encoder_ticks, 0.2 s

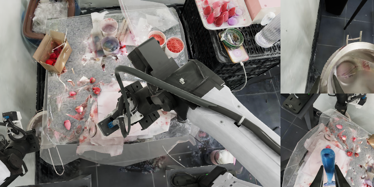R joints 33 85 70 -58 -33 -84, 211 16 184, -10 60 -80, 86 45 23, 17. L joints 40 99 10 29 19 26, 221 346 -51, 58 6 -82, 14 -99 2, 19. Camera 118 1 682, 28 -8 -96, -10 -99 5
2419,3016,2844,1383,1671,1092,17,2502,3170,2159,2380,2267,2349,19

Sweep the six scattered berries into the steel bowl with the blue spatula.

2358,2963,2794,1426,1519,1192,0,2502,3170,2159,2380,2267,2349,1
